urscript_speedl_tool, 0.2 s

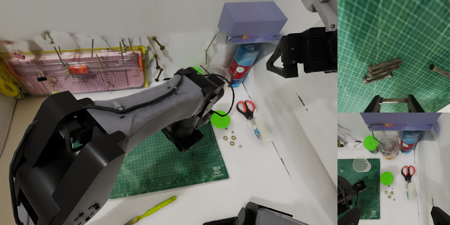R 262 249 276, -9 84 54, 99 0 16, 92. L 56 517 210, -4 100 -3, 64 0 -77, 35. Camera 558, 5 85 52, 100 -6 0

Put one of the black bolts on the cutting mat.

speedl(in_tool([0.000, 0.000, 0.000, 0.00, 0.00, 0.00]), a=5) # right
rq_move(0) # right
speedl(in_tool([-0.122, 0.024, 0.005, 0.01, 0.00, 0.63]), a=5) # left
rq_move(188) # left
